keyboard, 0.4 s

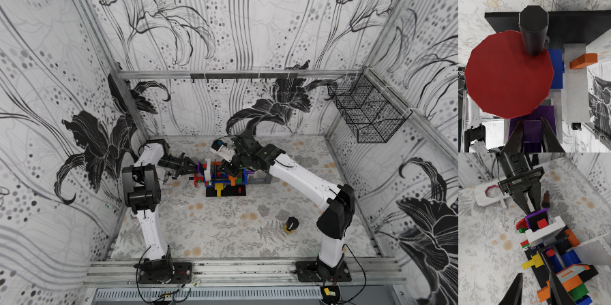R -32 640 465, -64 70 31, 43 0 90, 31. L -157 746 521, 87 50 2, -1 -2 100, 15. Camera 895, 0 77 64, 100 1 0

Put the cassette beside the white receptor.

L> d3 w1 x15
